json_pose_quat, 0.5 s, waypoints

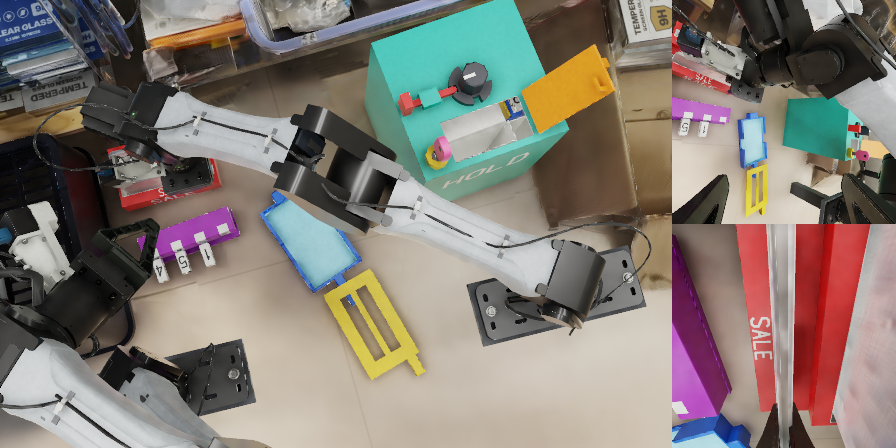R 303 177 66, 1 0 -100, 100 2 1, 7. L 161 226 312, 59 -53 -61, 20 -64 74, 82. Camera -8 36 1157, 16 -4 -99, -23 -97 0
{"right": {"position": [0.303, 0.177, 0.066], "rotation": [0.004, 0.699, 0.715, 0.001], "gripper": 0.007}, "left": {"position": [0.161, 0.226, 0.312], "rotation": [0.365, 0.870, 0.220, 0.246], "gripper": 0.082}}

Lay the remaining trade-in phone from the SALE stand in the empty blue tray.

{"right": {"position": [0.301, 0.178, 0.066], "rotation": [0.001, 0.699, 0.715, -0.003], "gripper": 0.025}, "left": {"rotation": [0.366, 0.870, 0.220, 0.245], "gripper": 0.081}}
